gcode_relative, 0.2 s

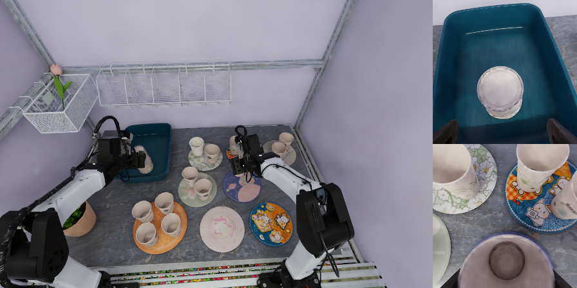R 427 -183 115, 56 17 -81, 28 -96 0, 70. L 464 265 157, 75 -7 -65, -8 -100 1, 84. Camera -63 -49 818, 65 -4 -76, -6 -100 0

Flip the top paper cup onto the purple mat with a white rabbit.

T1 G91 G1 X0.0 Y0.0 Z0.0 A0.0 B0.0 C0.0 S63.6
T2 G91 G1 X0.0 Y0.0 Z0.0 A-0.1 B-0.1 C0.1 S83.9
